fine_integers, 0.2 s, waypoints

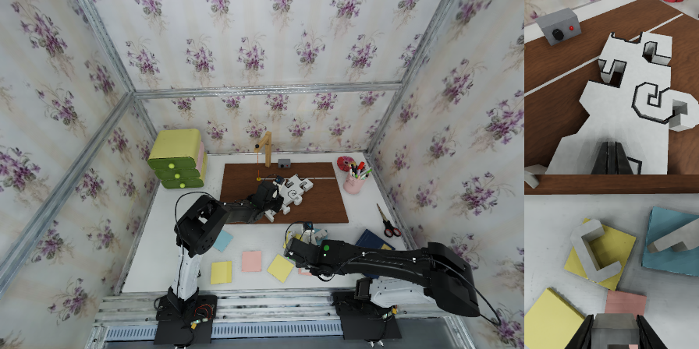R 157 -115 67, 47 4 -88, 1 -100 -4, 36. L 424 -39 54, 65 -49 -57, -60 -80 0, 6. Camera -124 35 866, 64 0 -77, -2 -100 -2
15723,-11531,6680,-30093,-77,-7464,3579,42356,-3887,5376,24217,-8068,12609,642

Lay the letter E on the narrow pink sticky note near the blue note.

16035,-12614,4486,-30419,631,-8078,2910,42359,-3889,5382,24214,-8067,12610,632
